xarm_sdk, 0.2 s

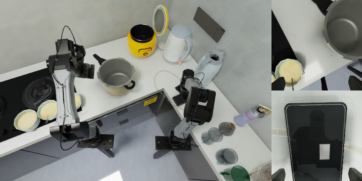R 303 -333 31, 12 -27 -95, -90 -43 1, 92. L 278 272 306, 47 0 -88, -2 -100 -1, 92. Camera -168 10 934, 49 -1 -87, 3 -100 2
right.set_servo_cartesian([303.0, -332.9, 31.1, 179.4, -17.4, -64.6])
right.set_gripper_position(850)
left.set_servo_cartesian([278.3, 272.4, 306.0, -179.2, -28.0, -1.8])
left.set_gripper_position(850)

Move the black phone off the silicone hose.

right.set_servo_cartesian([302.1, -332.9, 23.5, 178.8, -17.1, -63.6])
